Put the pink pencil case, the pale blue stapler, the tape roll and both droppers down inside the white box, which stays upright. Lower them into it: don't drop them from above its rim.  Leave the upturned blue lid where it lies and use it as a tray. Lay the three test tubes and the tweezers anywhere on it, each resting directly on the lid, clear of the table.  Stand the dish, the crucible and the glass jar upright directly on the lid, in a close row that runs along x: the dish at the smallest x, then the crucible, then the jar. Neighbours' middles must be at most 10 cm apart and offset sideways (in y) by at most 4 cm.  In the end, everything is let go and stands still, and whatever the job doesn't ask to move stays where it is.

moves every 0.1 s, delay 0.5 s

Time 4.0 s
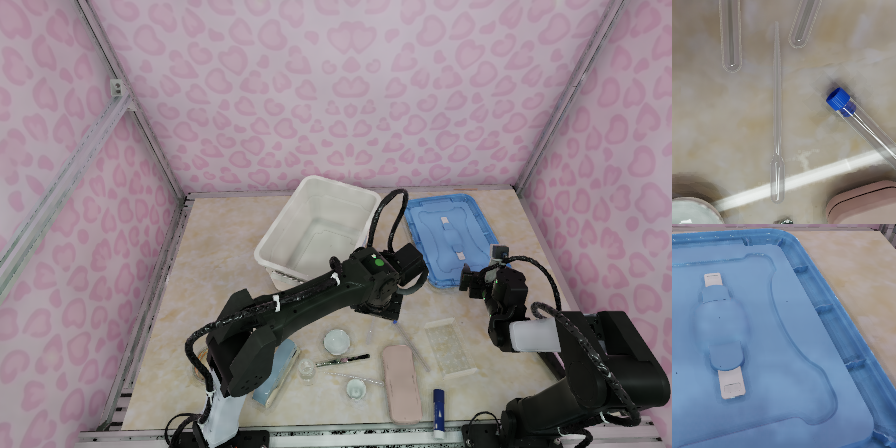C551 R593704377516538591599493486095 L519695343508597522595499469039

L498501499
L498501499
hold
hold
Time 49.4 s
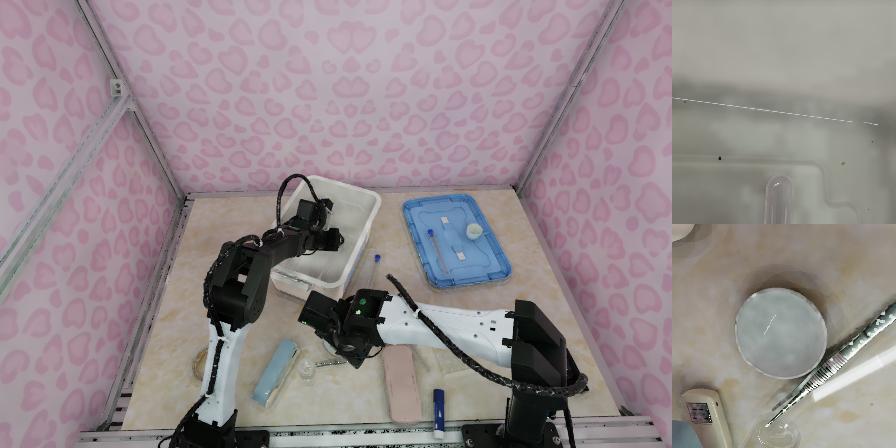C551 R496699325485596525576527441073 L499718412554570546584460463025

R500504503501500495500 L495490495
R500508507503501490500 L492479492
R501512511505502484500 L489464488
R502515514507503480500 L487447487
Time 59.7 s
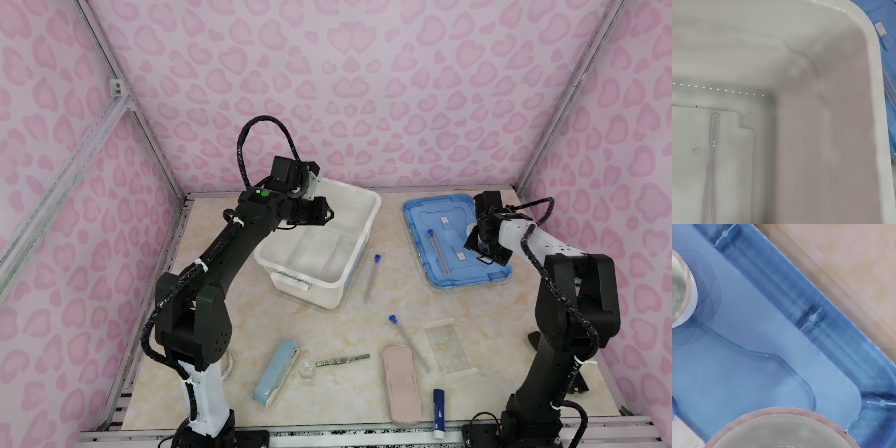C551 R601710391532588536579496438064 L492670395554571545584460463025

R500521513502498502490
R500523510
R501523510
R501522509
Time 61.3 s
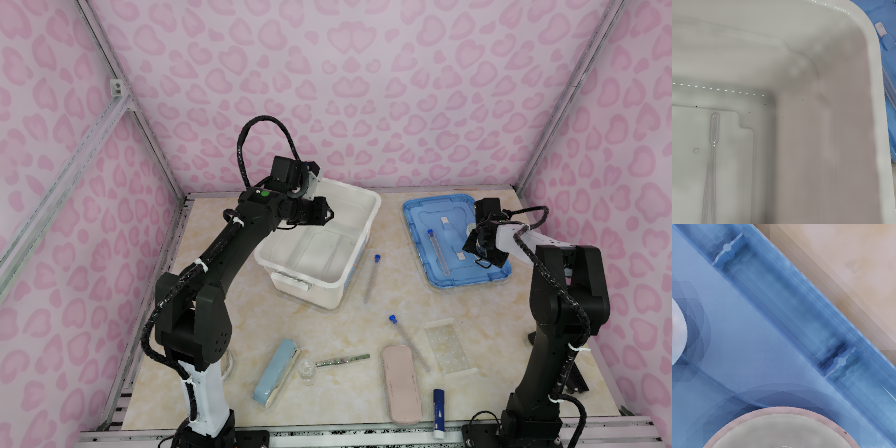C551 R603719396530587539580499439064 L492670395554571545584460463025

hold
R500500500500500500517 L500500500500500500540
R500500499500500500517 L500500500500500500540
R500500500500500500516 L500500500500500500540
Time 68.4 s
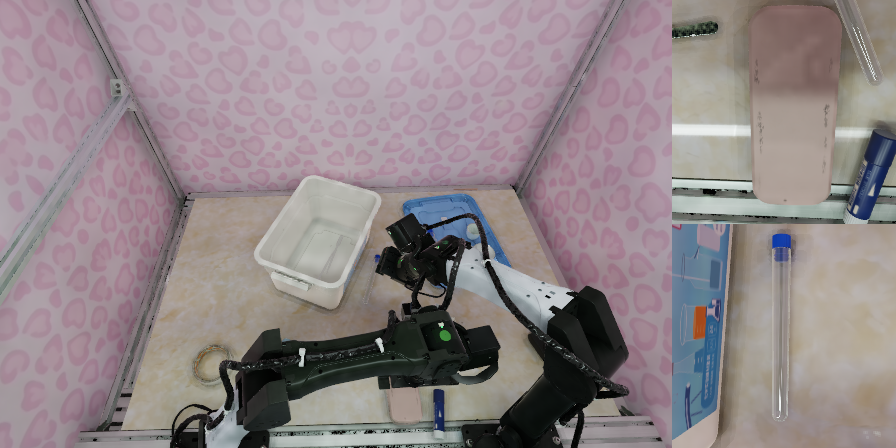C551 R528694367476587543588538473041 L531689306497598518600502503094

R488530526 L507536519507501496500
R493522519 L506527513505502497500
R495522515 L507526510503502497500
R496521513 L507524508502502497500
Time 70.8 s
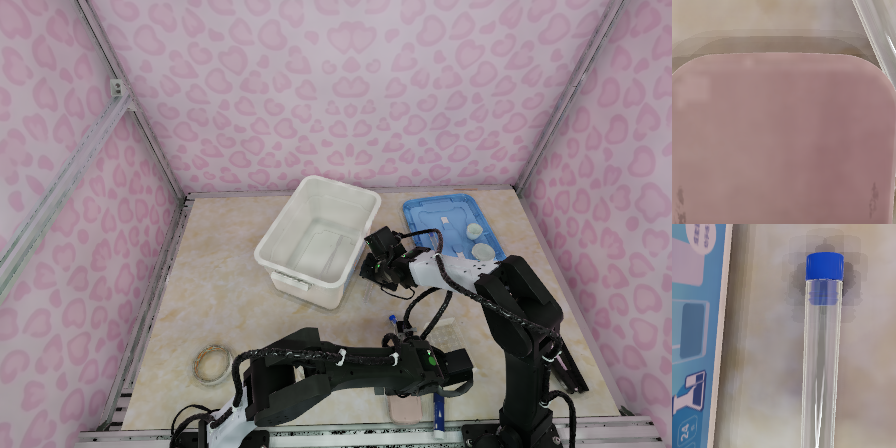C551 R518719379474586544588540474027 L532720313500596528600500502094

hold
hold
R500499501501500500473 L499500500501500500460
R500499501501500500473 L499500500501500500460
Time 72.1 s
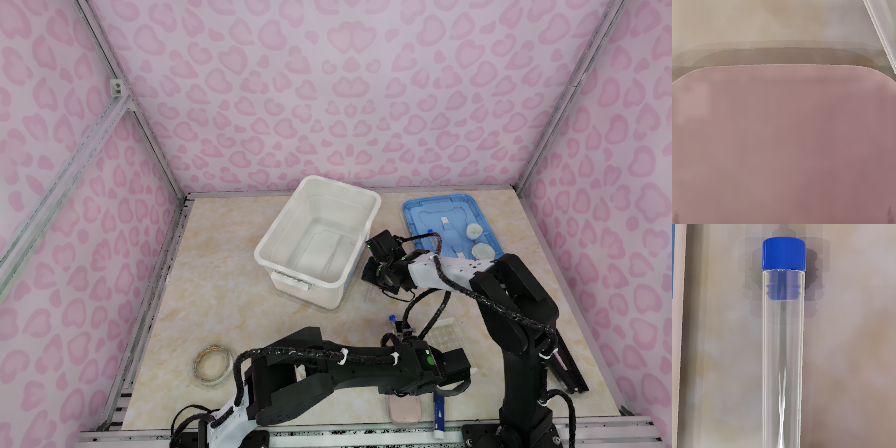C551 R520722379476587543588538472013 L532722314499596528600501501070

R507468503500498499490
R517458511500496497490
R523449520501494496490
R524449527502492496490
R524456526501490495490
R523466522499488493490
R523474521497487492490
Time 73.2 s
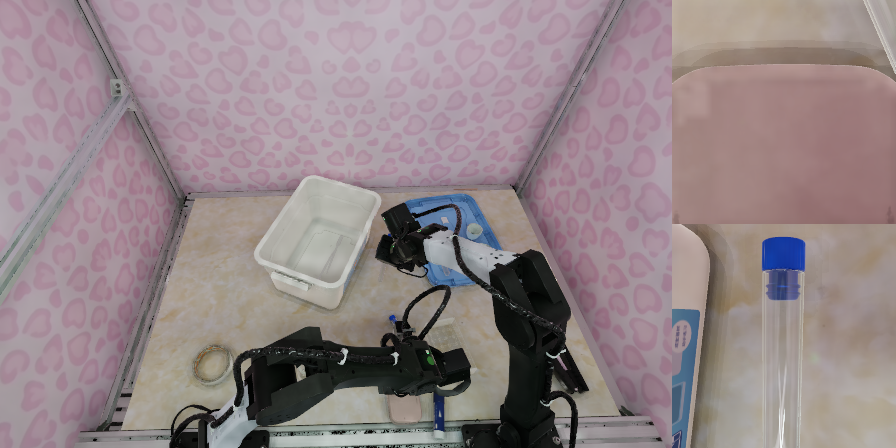C551 R532707391481587545592531478013 L532722314499596528600501501070

R524503522495486491490
R523503523495486491490
R523507524495486492490
R524512523495486492490
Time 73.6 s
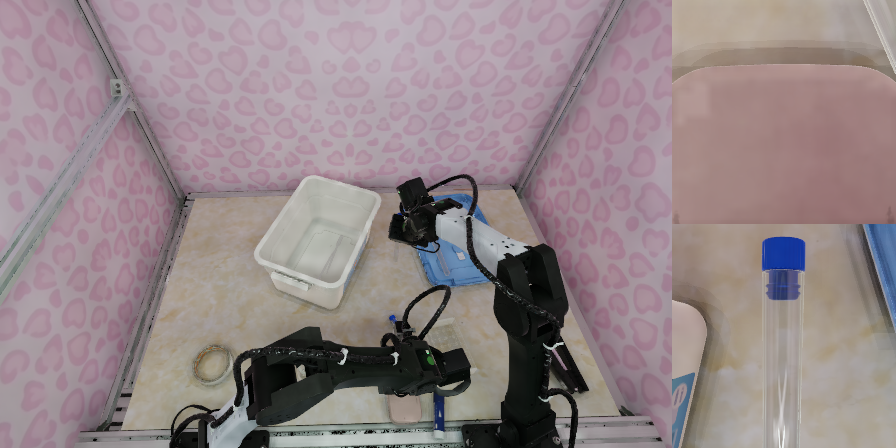C551 R541701402486589544597522487013 L532722314499596528600501501070

R523518520494487492490
R522521519494487492490
R513516510495490494490
R509517506495492495490
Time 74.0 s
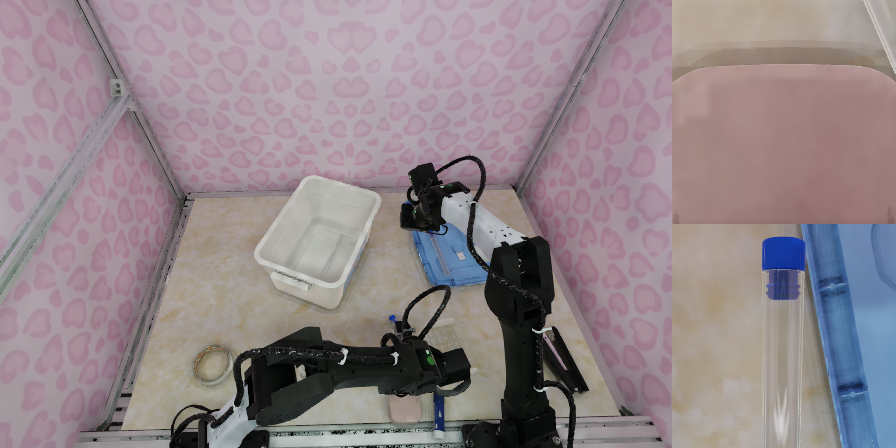C551 R551702412490590542599512497013 L532722314499596528600501501070

R507517504495493496490
R507516508497494497490
R505516505496495498490
R505517500496497499490
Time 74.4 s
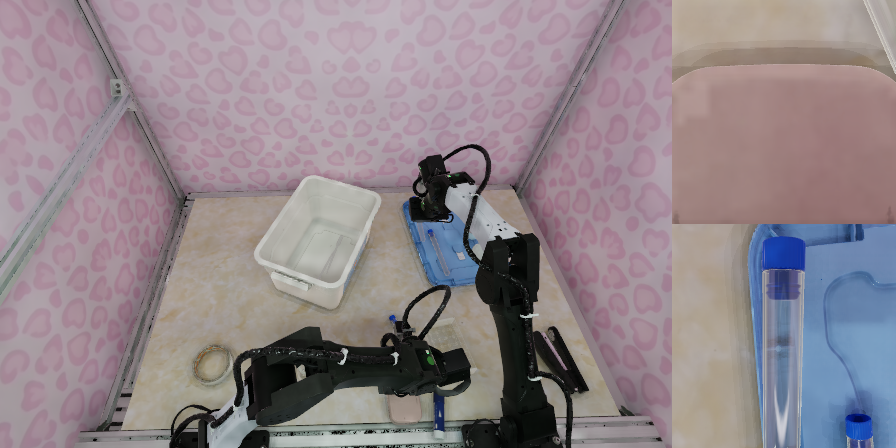C551 R559707421493592539600504507013 L532722314499596528600501501070

R503514499497499499490
R500512497
R498514498
R498514498
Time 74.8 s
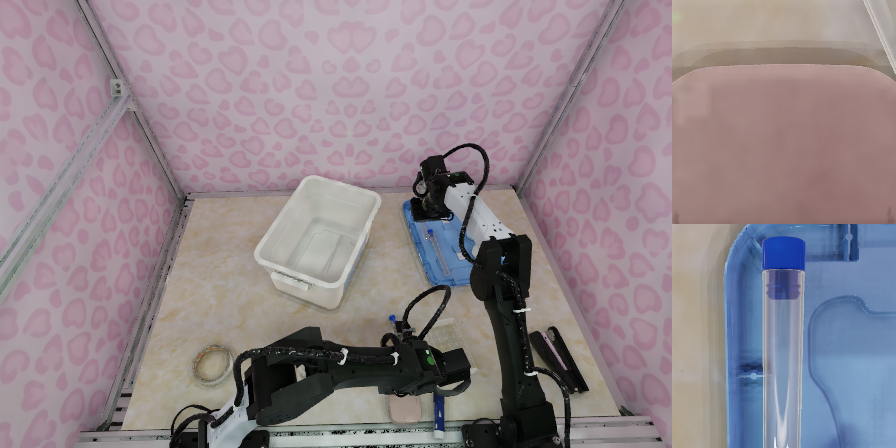C551 R561712424495593537599501513013 L532722314499596528600501501070

R498513500
R498513500
R498509500
R498507500
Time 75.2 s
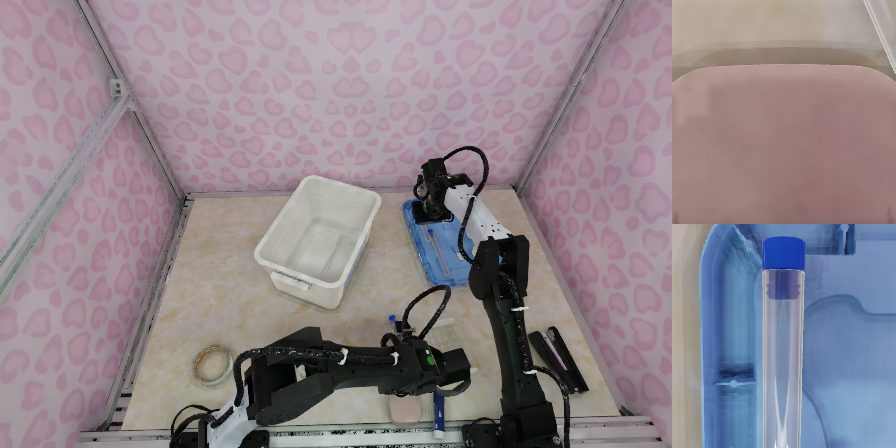C551 R562715424496593535599500513013 L532722314499596528600501501070

R498505500
R498503500
R498503499
R498503499
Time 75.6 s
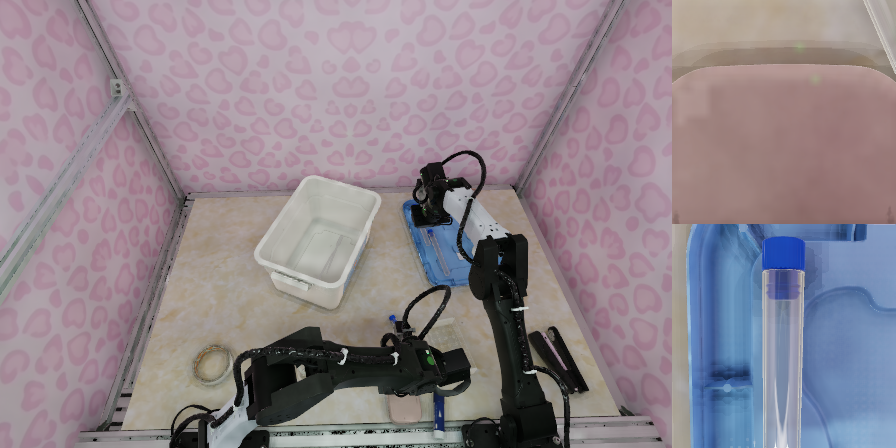C551 R562718424496594535599499513013 L532722314499596528600501501070

R498503499
R498503499
R498503499
R498502499
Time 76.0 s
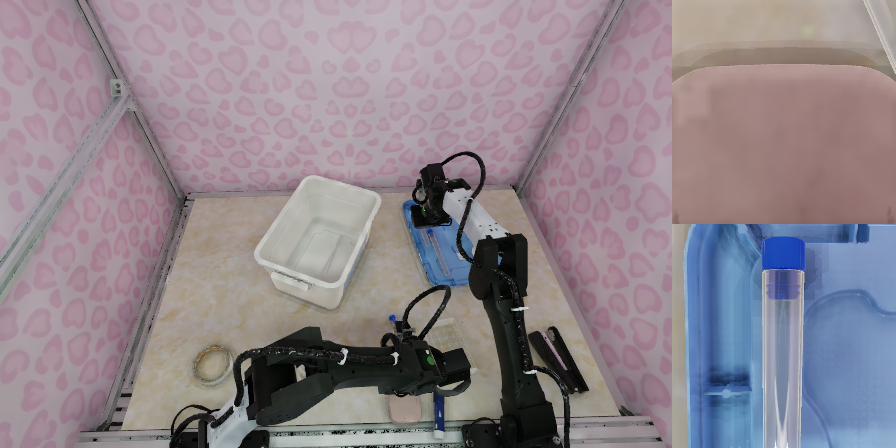C551 R562719424496593535599499513013 L532722314499596528600501501070

R498502499
R499502499
R499502499
hold
R499502499
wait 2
R500501499499499500514
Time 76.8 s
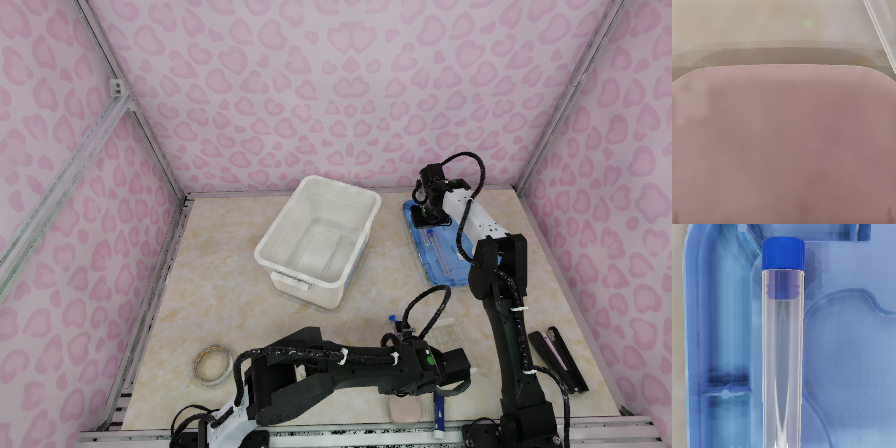C551 R562719424496593535599500513013 L532722314499596528600501501070

R500501499499499500513
R500501499499499500511
R500497500
R500494501
R500495501
R500496501 L500485501
R500497500 L499470501
R500497501 L501467502
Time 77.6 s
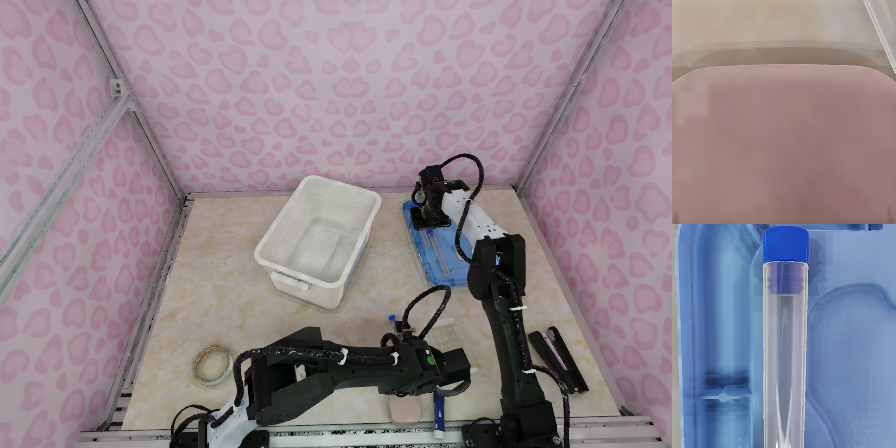C551 R562721423496594533599500513025 L532722314499596528600501501070

R500497501 L501458508501501499490
R500497501 L497455514502503499490
R500497501 L493454519502504501490
R500497501 L488454525502506502490
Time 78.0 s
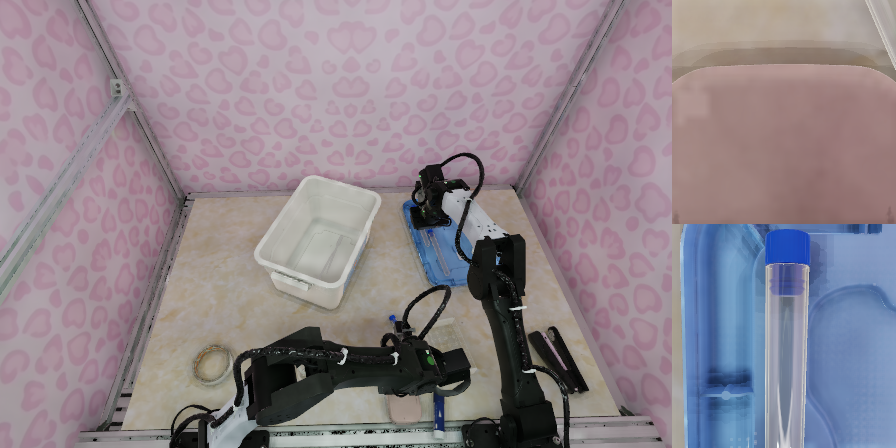C551 R562720424495594534599500514025 L531721314497596528600503501070

R500497501 L488455528502507502490
R500497501 L488460527502508502490
R500498501 L487462527502509503490
R500498501 L487462527503510503490
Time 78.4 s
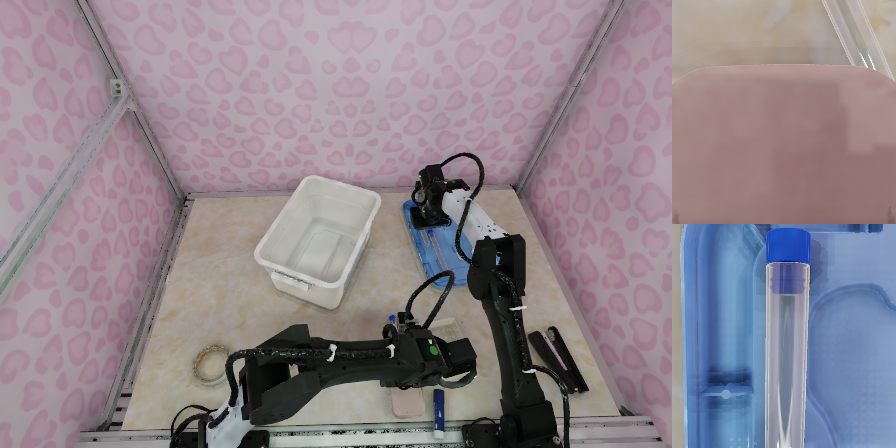C551 R562720424495594534599500514025 L531710316499596529600501501070

L489467522502509502490
L488466524503509502490
L488465527503509501490
L491471522503508501490
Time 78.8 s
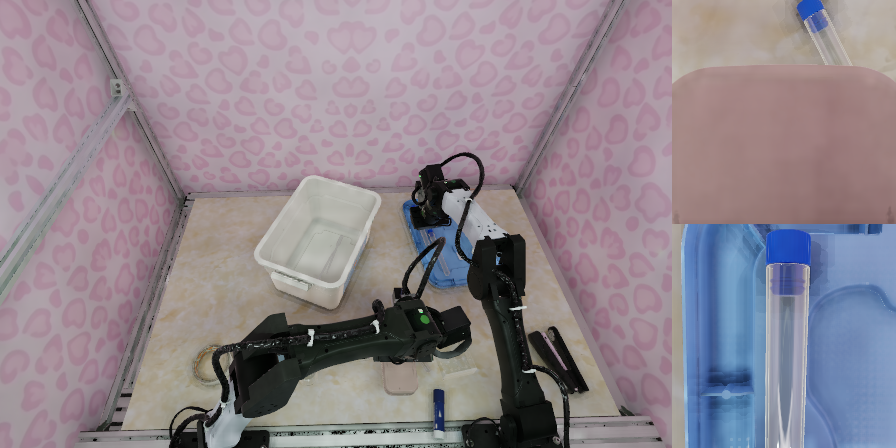C551 R562720424495594534599500514025 L527698325497595530600504496070

R500499500 L490469524503508500490
R500498500 L488468526503509501490
L487465529503509501490
L484466534503509501490
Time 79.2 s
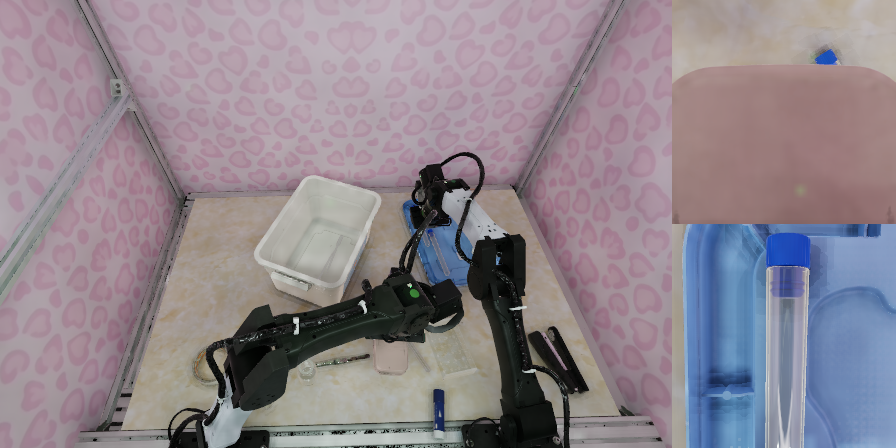C551 R562720424495594534599500514025 L524691333496595531599507490070

L482470534503509502490
R500499500 L482476533502510503490
R499484498 L483481532502510503490
R498469495 L484486532501510503490
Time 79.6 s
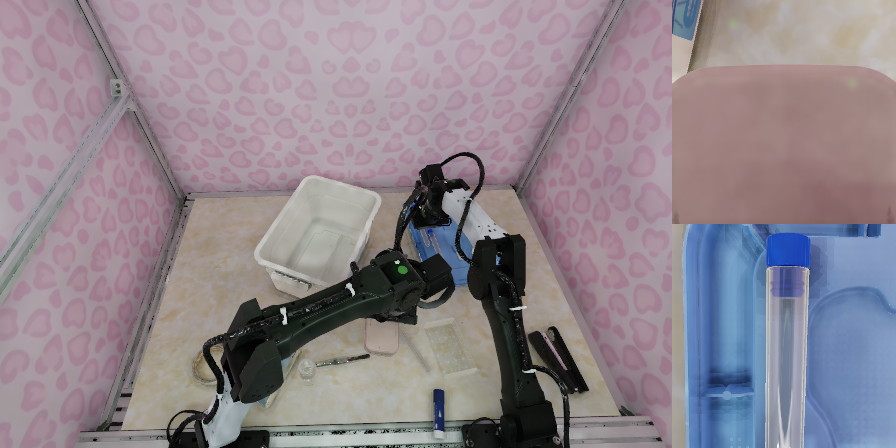C551 R562720424495594534599500514025 L520683341497594533598508485070

R498469496 L490494523500508503490
R493470487500502500500 L491498524500508503490
R487472476499502499500 L492500526499508502490
R486476474 L495502523499508502490
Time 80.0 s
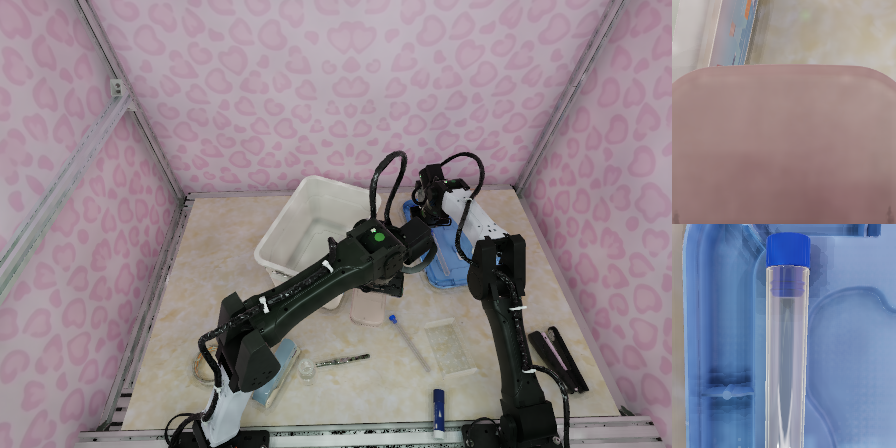C551 R562719424495594534599500514025 L513673352498593537597510480070

R480469473501502498500 L492501528499508501490
R479467474502503498500 L489501531499508501490
R479472469502504497500 L488502537500509500490
R478475467502505497500 L486504540500509500490
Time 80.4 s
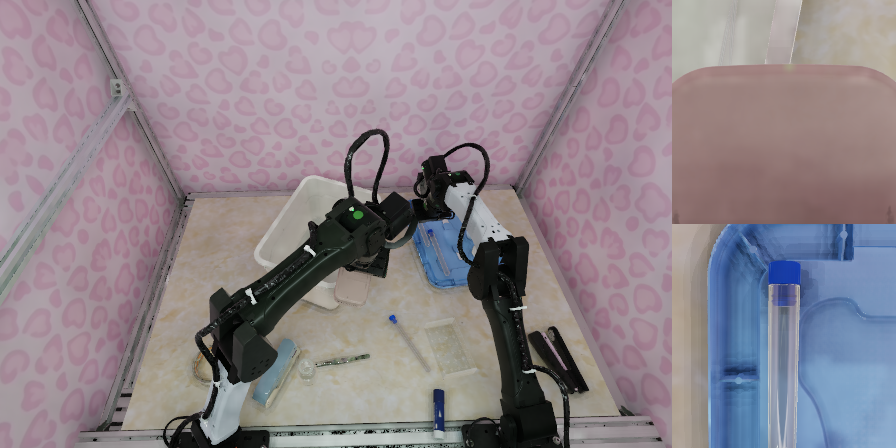C551 R562712422495594534599500513025 L507669360497593538596513475070

R478479465502505496500 L489511540501509501490
R478479468503505497500 L493515541501509501490
R479481469504505497500 L498522541502509501490
R480482469504506497500 L501525543503508500490
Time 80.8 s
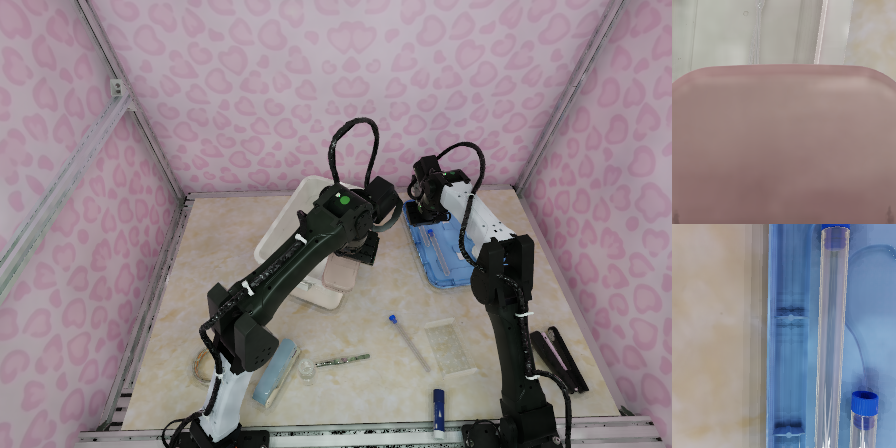C551 R554704413496594533599499514025 L500667369496592538595516472070

R481483468504506497500 L502528543504507500490
R481484467505506498500 L503532543504507500490
R482485466505506498500 L503537542504506501490
R482486466505506498500 L503540542504506501490
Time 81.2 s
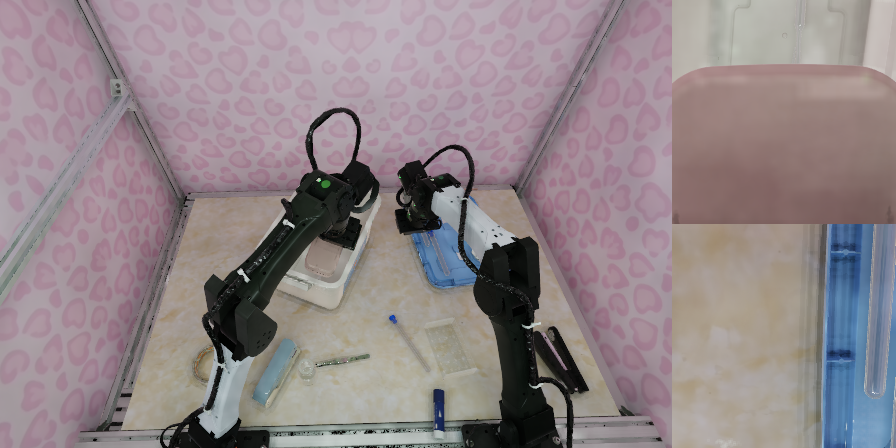C551 R545699401499595531599497514025 L492670379493592537592520467070

R482486467506505498500 L502541541505505501490
R482488466506505498500 L501541542506505501490
R483489465506505498500 L501540541506504501490
R483489466506506498500 L501541542507504501490
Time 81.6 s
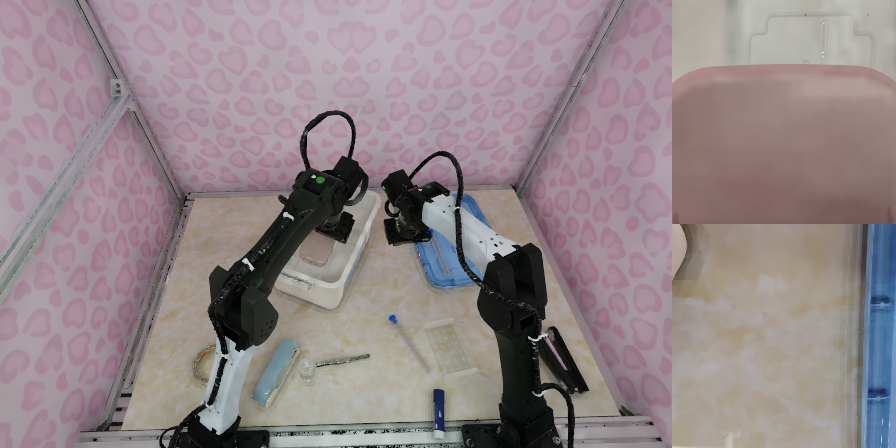C551 R538696390501595532599494512025 L489677389492592539590523464070

R484489466506506498500 L501542540507504501490
R486491465506506498500 L501543537507503501490
R488493463505505498500 L502540533506503500490
R489493462505505498500 L503537530506502500490
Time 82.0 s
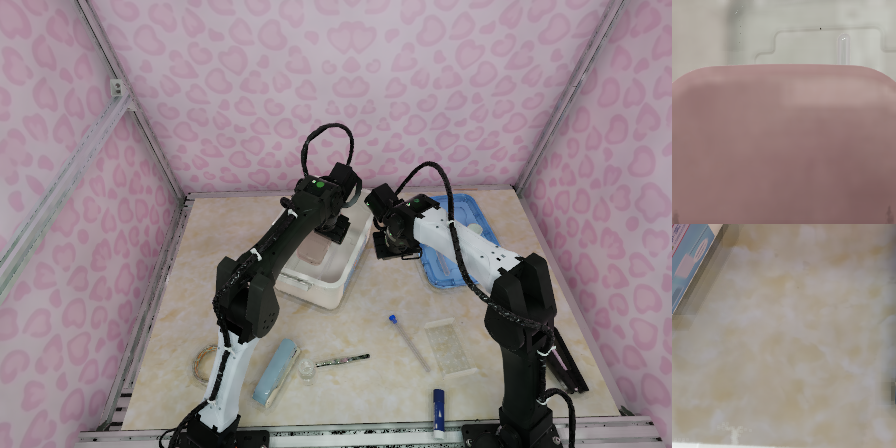C551 R530693378503594534599493512025 L487689398490591540588526461070

R489494463506505498500 L504533526506502499490
R489494463506505498500 L504530522505502499490
R489496462506505498500 L504526519504501499490
R490496463506505498500 L504524518504501498490
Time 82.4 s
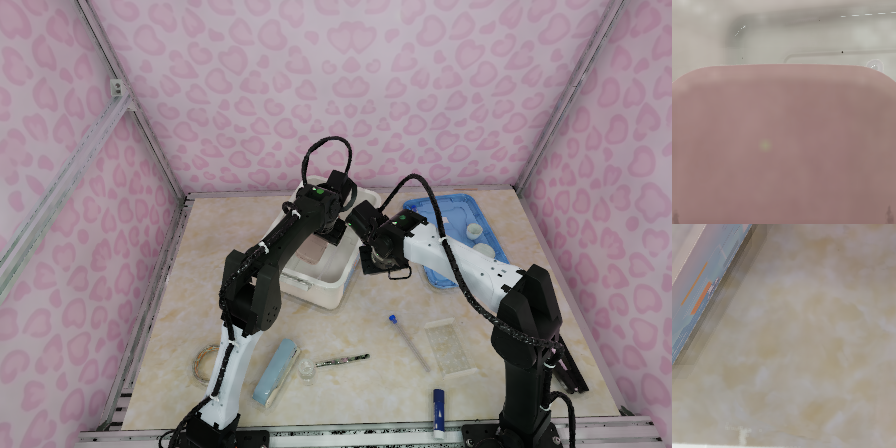C551 R521690367503593537599493511025 L485701405489590542587530460070

R490497464507505498500 L503522516504501498490
R490498465507505499500 L503520515504501498490
R490499465507505499500 L503519514503501498490
R490499466508505499500 L504518513503501498490
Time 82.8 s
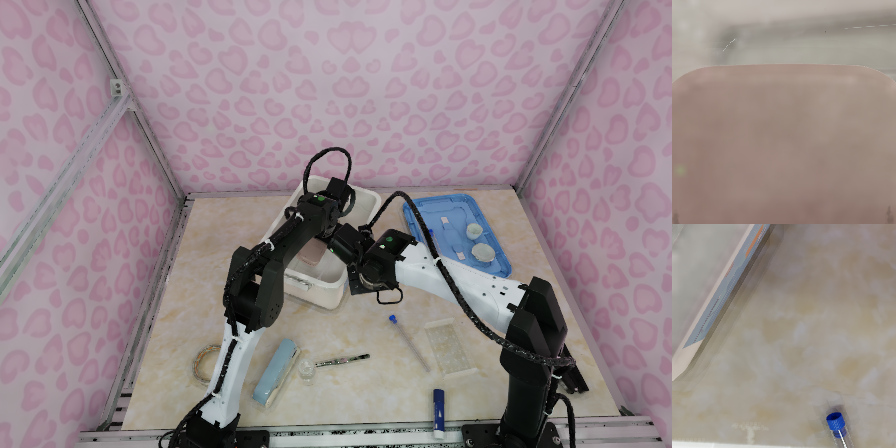C551 R513688354501591541599493511025 L485708409489589543586531460070

R489499467508505499500 L504517511503501499490
R489500468509505499500 L504514510503501499490
R488502469509504499500 L504513510
R486504471509504499500 L504512510
